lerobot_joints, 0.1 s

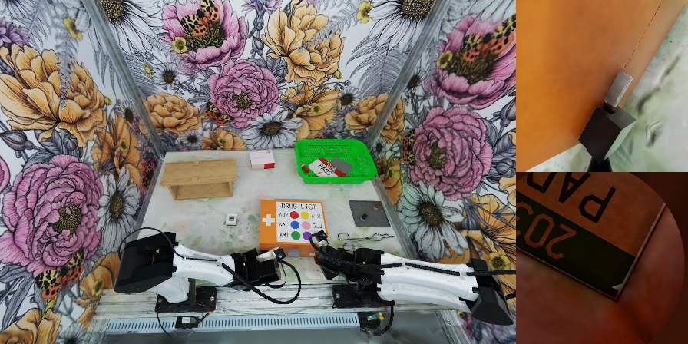R joints 67 44 20 -49 23 38, 116 -195 49, 46 10 -88, 41 -90 11, 0. L joints -82 82 33 -21 -36 -7, 133 58 48, 62 -20 -76, -75 -41 -51, 0. Camera -155 65 881, 65 -2 -76, -2 -100 0
{"right_j1.pos": 67.2, "right_j2.pos": 43.6, "right_j3.pos": 19.8, "right_j4.pos": -49.4, "right_j5.pos": 23.0, "right_j6.pos": 38.0, "right_grip.pos": 0, "left_j1.pos": -82.5, "left_j2.pos": 82.1, "left_j3.pos": 33.0, "left_j4.pos": -20.7, "left_j5.pos": -36.4, "left_j6.pos": -6.5, "left_grip.pos": 0}

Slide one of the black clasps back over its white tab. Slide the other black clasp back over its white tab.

{"right_j1.pos": 69.6, "right_j2.pos": 49.8, "right_j3.pos": 23.0, "right_j4.pos": -44.4, "right_j5.pos": 23.9, "right_j6.pos": 41.4, "right_grip.pos": 0, "left_j1.pos": -84.0, "left_j2.pos": 86.7, "left_j3.pos": 37.8, "left_j4.pos": -20.4, "left_j5.pos": -37.3, "left_j6.pos": -8.3, "left_grip.pos": 0}
